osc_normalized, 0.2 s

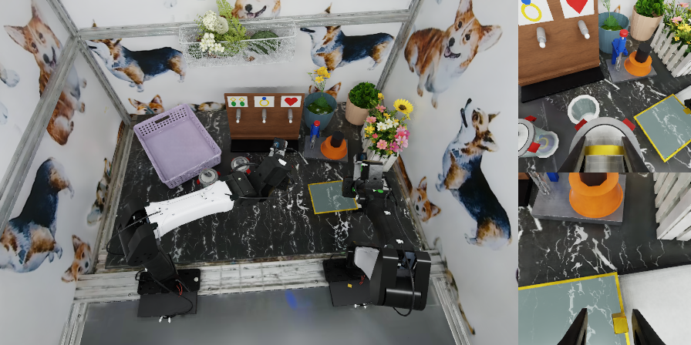R 274 -340 97, 64 -2 -77, -9 -100 -4, 39. L 274 -77 247, 75 -39 -54, -44 -90 5, 30. Camera -197 1 977, 52 -1 -85, -6 -100 -2

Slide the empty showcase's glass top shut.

[-0.011, -0.002, -0.002, -0.002, 0.010, -0.003, 0.15, -0.005, -0.005, -0.002, -0.009, -0.048, 0.083, 0.61]
